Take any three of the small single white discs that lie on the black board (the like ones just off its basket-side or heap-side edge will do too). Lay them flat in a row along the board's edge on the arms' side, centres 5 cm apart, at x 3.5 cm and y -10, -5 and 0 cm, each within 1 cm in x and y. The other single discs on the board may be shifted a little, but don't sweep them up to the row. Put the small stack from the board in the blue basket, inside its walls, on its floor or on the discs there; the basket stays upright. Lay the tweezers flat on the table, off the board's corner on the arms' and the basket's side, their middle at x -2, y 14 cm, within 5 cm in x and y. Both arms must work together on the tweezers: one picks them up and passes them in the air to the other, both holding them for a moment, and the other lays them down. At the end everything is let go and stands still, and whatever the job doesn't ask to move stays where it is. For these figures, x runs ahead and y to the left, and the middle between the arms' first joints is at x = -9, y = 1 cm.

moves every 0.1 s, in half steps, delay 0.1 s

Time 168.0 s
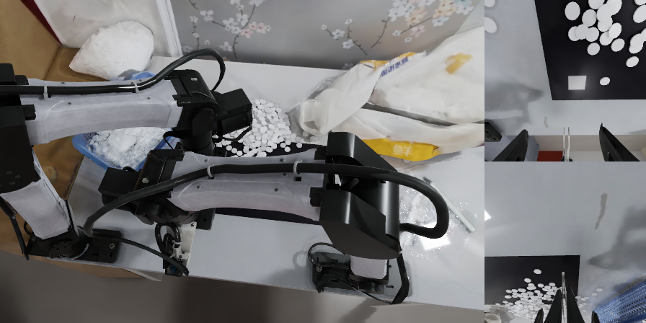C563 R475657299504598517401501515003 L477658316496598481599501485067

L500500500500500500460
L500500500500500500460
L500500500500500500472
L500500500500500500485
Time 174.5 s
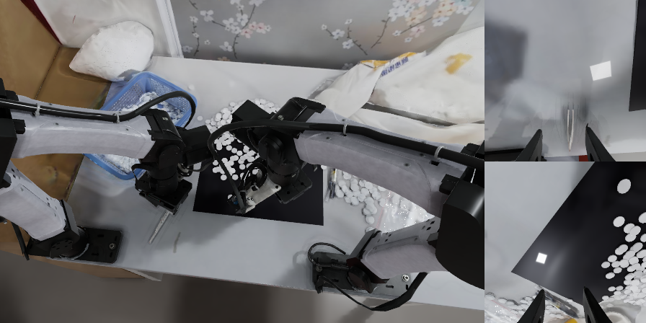C563 R520658313505600503449500586033 L455672308486597479589503455039

R490510531498544502500 L487408528523510477500
R487506530498538504500 L471416528524512479500
R484502532501536506500 L459424527524512483500
R484502534501536506500 L447430529522512485500
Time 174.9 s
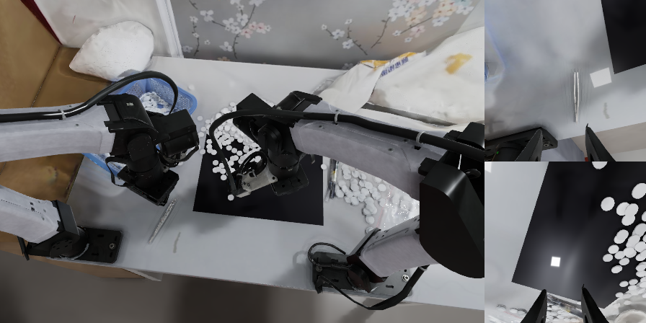C563 R521661317506600500469501595031 L451659310494599488586499450039

R484502534500536504500 L443436527522514485500
R484504534500536504500 L439438526523514487500
R484504534500538504500 L434440522521516487500
R484504534500538504500 L434442520521516489500
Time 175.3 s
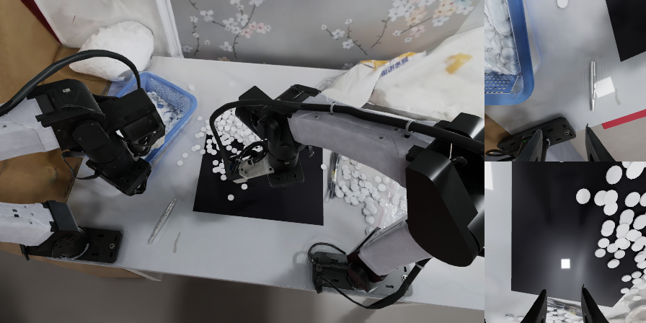C563 R520662321505600500487501599031 L442649313501600499584498445039

R484506538501542506491 L460458515515514492500
R485510542501548506491 L483474512511510495500
R487514542501552506500 L497484508506506497500
R487518540500554504500 L497484508506502497500
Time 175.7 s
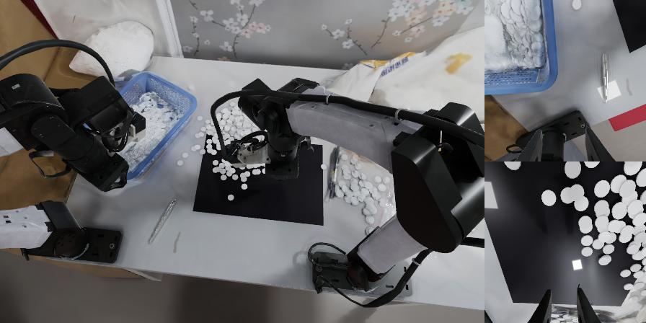C563 R520664325503600499509501600022 L436644314504600504580499440039

R486522534500552504500 L499484508503500496500
R486524532500550504500 L499484506503498496500
R487518524500538504500 L501486506503498496500
R490518515498524502500 L502488504503498496500
